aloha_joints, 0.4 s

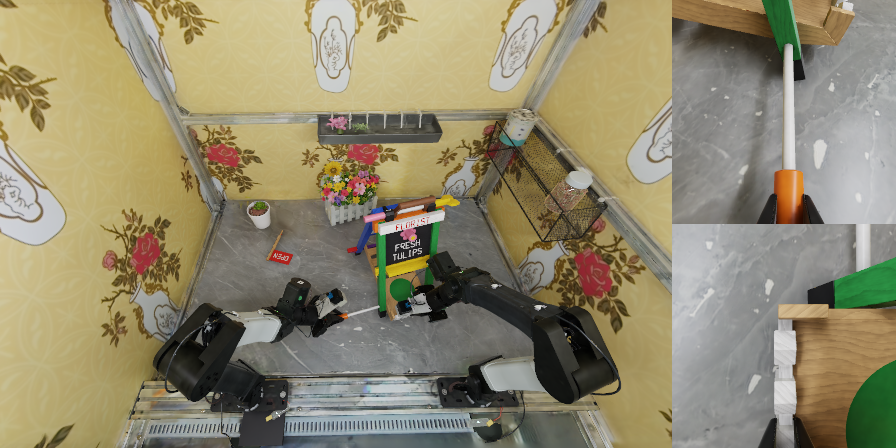R joints 17 78 41 -41 -23 -86, 207 -166 62, 4 44 -90, 96 23 16, 10. L joints -33 82 20 18 36 25, 199 63 54, 17 -80 -57, -96 -27 9, 16. Camera -140 64 889, 65 0 -76, -1 -100 -1
[-0.576, 1.438, 0.346, 0.311, 0.635, 0.437, 0.17, 0.300, 1.363, 0.715, -0.712, -0.400, -1.494, 0.11]

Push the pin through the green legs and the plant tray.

[-0.583, 1.478, 0.362, 0.330, 0.634, 0.438, 0.15, 0.292, 1.367, 0.727, -0.730, -0.407, -1.511, 0.09]
